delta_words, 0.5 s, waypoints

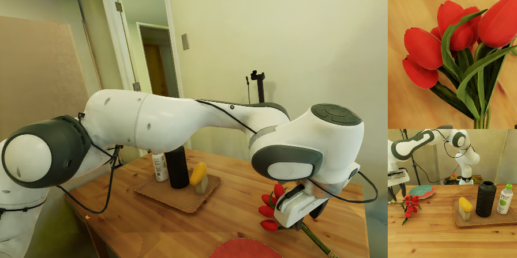R 248 404 383, 8 95 31, 91 -19 36, 56. Camera 502, -4 28 96, 99 13 0

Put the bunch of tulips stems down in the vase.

R right 2 down 34 away 14 tipaway 0 close 4
